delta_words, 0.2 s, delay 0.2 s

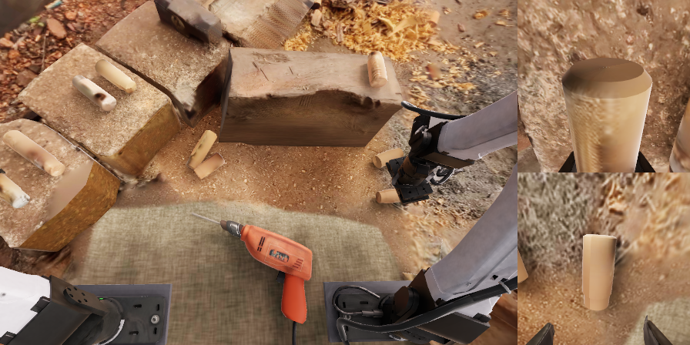R 383 677 220, 24 97 -2, 17 -6 -98, 66. L -575 565 201, 0 100 0, 56 0 83, 40. Camera 768, 1 93 36, 100 -2 0

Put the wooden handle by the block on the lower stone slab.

R right 5 down 21 away 1 tipaway 1 cw 2 tipright 2 L left 4 down 12 away 2 tipnear 1 close 16
